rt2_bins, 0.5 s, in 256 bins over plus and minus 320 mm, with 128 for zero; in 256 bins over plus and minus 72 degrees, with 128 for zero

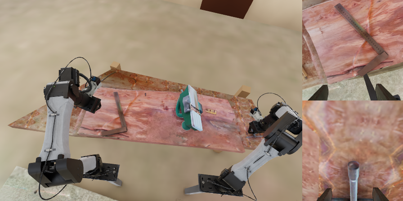R 313 -561 -9, -2 1 -100, 19 -98 -1, 54. L 254 341 237, 37 -10 -92, -32 -95 -2, 63. Camera -98 45 872, 54 4 -84, 10 -99 2

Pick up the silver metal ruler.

0 115 148 166 128 128 127 105 115 116 86 130 143 69 83
